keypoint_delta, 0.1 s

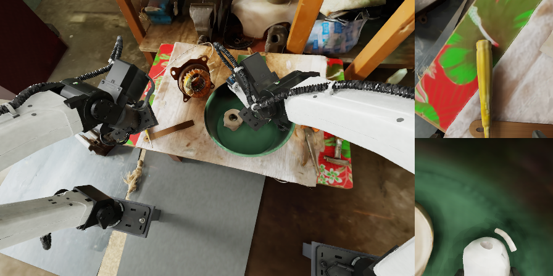R 91 515 286, 1 90 43, 74 -30 61, 31. L -245 483 244, -15 93 33, 91 1 41, 67. Camera 877, -10 92 37, 99 10 0

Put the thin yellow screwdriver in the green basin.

R500500500523492518478510481 L500500500496500498504500502
